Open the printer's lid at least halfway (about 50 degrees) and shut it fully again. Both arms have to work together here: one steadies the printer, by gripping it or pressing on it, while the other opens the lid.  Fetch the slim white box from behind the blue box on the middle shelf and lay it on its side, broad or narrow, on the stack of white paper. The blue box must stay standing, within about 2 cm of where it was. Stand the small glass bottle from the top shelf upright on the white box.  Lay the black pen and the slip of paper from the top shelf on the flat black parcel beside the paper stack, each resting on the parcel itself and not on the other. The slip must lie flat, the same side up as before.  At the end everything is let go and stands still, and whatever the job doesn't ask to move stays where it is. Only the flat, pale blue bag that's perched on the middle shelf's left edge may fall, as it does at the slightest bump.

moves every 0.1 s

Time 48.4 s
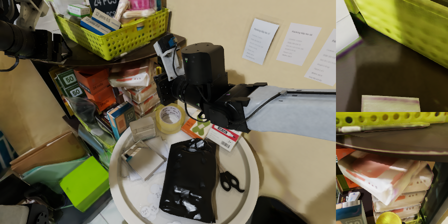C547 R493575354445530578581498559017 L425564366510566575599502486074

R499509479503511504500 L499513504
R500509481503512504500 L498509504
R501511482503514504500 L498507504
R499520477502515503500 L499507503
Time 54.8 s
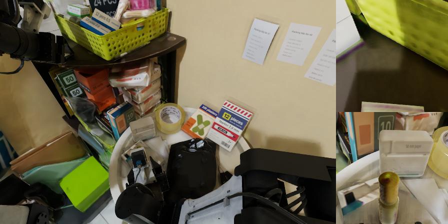C547 R483619315473528592595494530043 L425565367508564577599503488074

R520466484502502505500 L500505499
R532472492502503504500 L500504499
R537479495502503502500 L500505499
R536476498502503504500 L500505499
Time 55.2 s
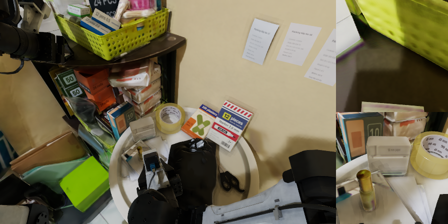C547 R492614311473528592595494530043 L425565367508564577599503488074

R537474500502502505500 L500505499
R540474501502502505500 L500505499
R541474503502502505500 L500505499
R539475502502501505500 L500505499
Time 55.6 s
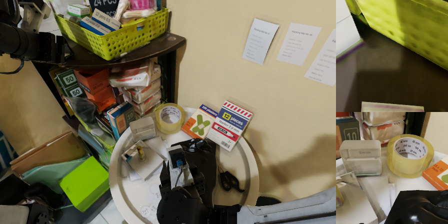C547 R506610311476527593596495527043 L425565367508564577599503488074

R537478501502499505500 L500505499
R537478501501498504500 L500505499
R537478501501498504500 L500505499
R535478500501498503500 L500505499
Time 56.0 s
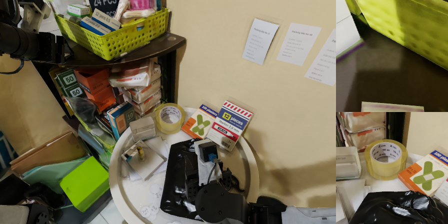C547 R520604312476526594597498525043 L425565367508564577599503488074

R535479499499498501500 L500505499
R536481498496498499500 L500505499
R535482498495498497500 L500505499
R534484497492499495500 L500505499
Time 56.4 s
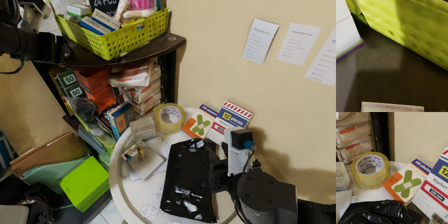C547 R532595313476525594597504524043 L425565367508564577599503488074

R534488496488499492500 L500505499
R532487496487499492500 L500505499
R530479496485499494500 L500505499
R529478494484499495500 L500505499
